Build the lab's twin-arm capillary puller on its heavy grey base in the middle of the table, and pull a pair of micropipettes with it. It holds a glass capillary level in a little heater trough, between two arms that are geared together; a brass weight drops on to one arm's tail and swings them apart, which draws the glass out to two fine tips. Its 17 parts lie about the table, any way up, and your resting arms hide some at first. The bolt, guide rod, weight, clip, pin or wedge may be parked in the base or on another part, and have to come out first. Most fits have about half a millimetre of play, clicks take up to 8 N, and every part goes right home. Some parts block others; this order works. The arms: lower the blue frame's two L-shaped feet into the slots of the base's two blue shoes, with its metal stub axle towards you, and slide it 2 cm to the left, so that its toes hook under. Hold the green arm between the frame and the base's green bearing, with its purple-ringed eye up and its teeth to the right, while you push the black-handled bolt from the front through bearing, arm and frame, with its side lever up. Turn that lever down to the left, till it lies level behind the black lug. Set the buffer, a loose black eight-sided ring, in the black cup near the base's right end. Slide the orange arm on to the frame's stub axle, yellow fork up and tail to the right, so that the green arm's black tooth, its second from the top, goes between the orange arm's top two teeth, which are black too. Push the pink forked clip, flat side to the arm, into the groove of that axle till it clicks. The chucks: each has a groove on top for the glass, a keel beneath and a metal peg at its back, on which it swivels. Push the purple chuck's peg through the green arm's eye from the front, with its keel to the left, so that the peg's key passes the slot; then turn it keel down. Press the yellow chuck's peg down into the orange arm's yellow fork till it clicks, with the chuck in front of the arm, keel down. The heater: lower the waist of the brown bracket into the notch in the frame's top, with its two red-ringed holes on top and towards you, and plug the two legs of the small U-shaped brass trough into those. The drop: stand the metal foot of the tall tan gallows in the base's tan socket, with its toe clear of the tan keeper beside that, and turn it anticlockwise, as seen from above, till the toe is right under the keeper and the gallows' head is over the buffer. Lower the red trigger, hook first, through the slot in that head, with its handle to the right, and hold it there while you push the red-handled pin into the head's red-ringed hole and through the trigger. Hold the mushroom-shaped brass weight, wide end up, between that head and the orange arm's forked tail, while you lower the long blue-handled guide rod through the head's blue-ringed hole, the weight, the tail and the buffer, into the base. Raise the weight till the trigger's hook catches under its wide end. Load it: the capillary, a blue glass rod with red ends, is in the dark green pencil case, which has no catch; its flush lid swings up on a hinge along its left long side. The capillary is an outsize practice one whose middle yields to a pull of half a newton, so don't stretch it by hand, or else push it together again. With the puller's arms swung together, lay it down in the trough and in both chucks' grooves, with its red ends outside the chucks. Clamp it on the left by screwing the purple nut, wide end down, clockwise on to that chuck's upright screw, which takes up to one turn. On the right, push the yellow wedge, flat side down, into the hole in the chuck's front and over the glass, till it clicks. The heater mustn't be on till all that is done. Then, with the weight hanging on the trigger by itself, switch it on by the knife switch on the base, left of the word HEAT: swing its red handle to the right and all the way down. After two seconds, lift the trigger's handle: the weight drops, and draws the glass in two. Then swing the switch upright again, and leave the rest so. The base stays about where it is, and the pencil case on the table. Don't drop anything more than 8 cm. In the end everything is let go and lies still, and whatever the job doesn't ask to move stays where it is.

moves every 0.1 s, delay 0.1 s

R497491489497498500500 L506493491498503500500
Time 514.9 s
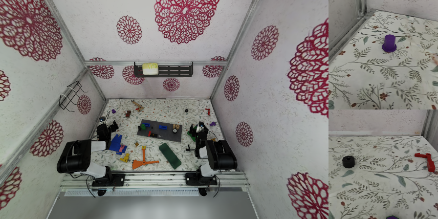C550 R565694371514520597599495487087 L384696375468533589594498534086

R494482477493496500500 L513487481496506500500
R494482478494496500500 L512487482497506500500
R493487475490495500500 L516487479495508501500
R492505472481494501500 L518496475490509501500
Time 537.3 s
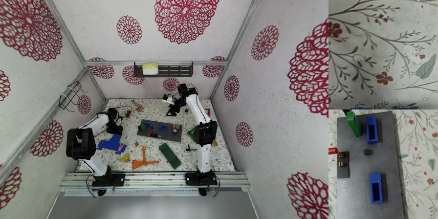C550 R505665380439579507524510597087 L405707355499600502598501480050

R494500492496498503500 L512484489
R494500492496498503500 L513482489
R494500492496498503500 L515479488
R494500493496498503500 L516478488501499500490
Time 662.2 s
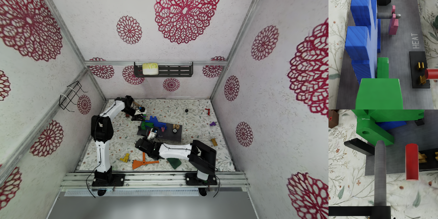C550 R463693340466561572582556491016 L460690379575565488483501401014

R465518508503506503490
R471517506503505502490
R477516508503505501490
R481512511503505501490
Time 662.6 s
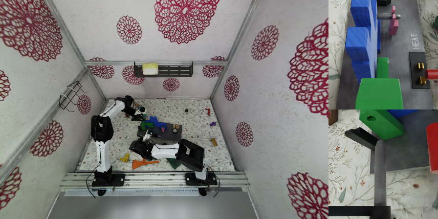C550 R454700341469560574581557488016 L460690379576564488483501401014

R481510513503504502490
R485510512503503501490
R491507509502503500490
R494503511502502500490
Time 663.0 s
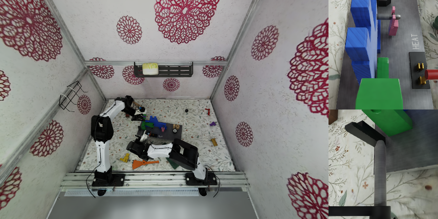C550 R450703344470559575581558487016 L460690379576564488483501401014

R496500512
R499501514
R500502516
R499503515
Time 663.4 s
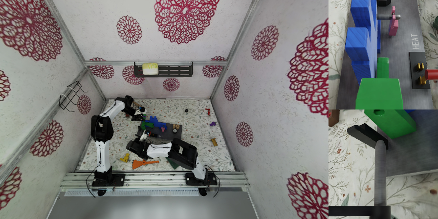C550 R449703345470558576580559487016 L460690379576564488483501401014

R498504514
R497504511
R496504508
R495504506
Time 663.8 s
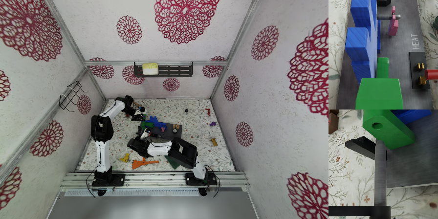C550 R450703349471557577580559487016 L460690379576564488483501401014

R495505504
R495505504
R495505504
R495505504
R495505504
R495505504
R496506504
R496506504
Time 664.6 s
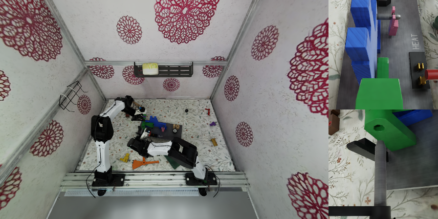C550 R450702349471557577580559487016 L460690379576564488483501401014

R497505503
R497503502
R497503502
R497503502
R497503502
R497503502
R497503502
R497502502
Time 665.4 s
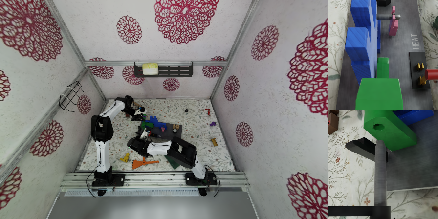C550 R449703349471557577580558487016 L460690379576564488483501401014

R498502501
hold
hold
hold
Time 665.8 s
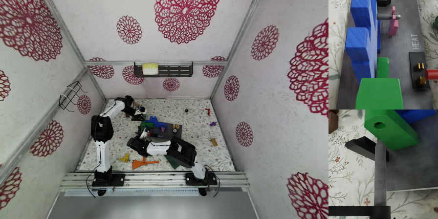C550 R449704350471557577580558487016 L460690379576564488483501401014

R501500503
R501500505
R501500506
R501500505500501499490
R500499503
R500499502
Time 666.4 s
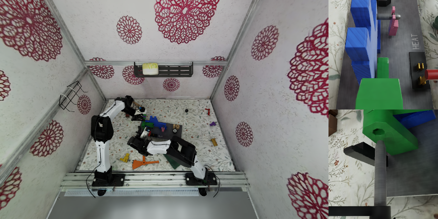C550 R449703352471557577580559487016 L460690379576564488483501401014

R502500502
R503502502
R503502502
R503502502
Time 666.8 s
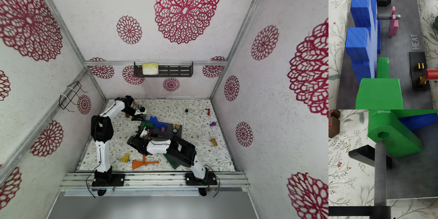C550 R449703352471557577580559487016 L460690379576564488483501401014

R503502501
R503502501
R502502502
R502502502
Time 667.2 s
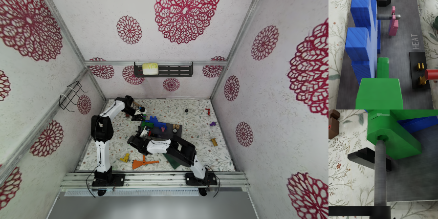C550 R449703353471557577580559487016 L460690379576564488483501401014

R502502501
R502502500
R501502499
R501502499
R501502499
R502502500
R502502499
R502501499
R502502499
R502501500
R501501499
R502502499
R502501500
R502502499
R502502499
R502502499
R502502500
R502502499
R502502499
R502502499
R502502499
R502502500
R502502500
R502502499
R501501500
R501501499
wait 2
